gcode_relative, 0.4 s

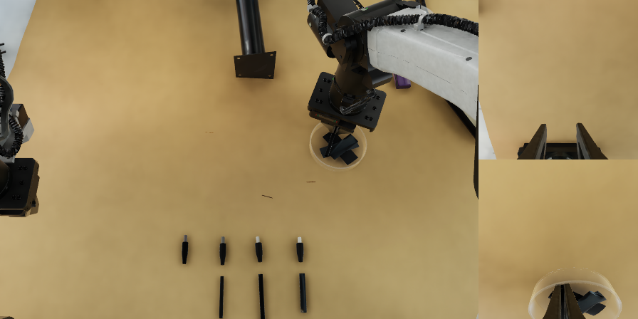R 359 -147 20, -1 1 -100, -37 -93 -1, 4. L 198 308 94, -1 0 -100, 0 -100 0, 30. Camera 2 -3 711, 40 2 -92, 1 -100 -1

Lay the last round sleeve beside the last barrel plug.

T1 G91 G1 X1.5 Y0.2 Z6.6 A-0.1 B0.0 C-0.1 S0.0
T2 G91 G1 X0.0 Y0.0 Z0.0 A0.0 B0.0 C0.0 S31.1
